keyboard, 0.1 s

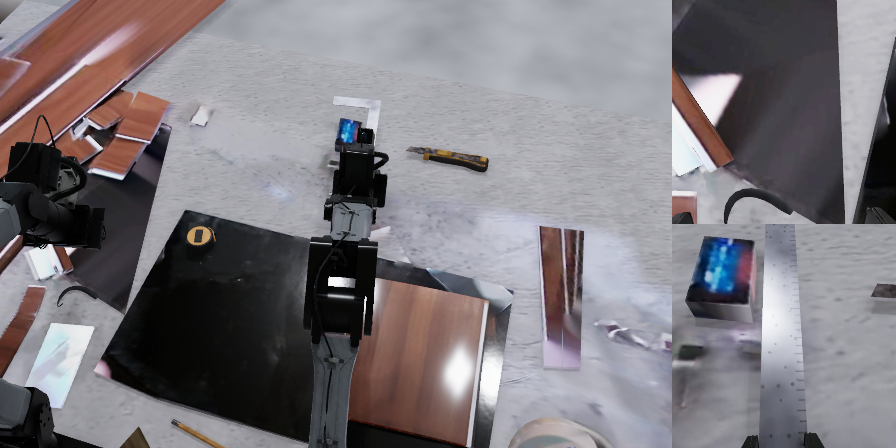R 54 986 884, 13 56 82, 99 -1 -15, 23. L -445 897 677, 0 89 46, 100 1 -4, 82. Camera 1035, 0 79 61, 100 0 0

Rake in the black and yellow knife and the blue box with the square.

R> f1 w3 x23
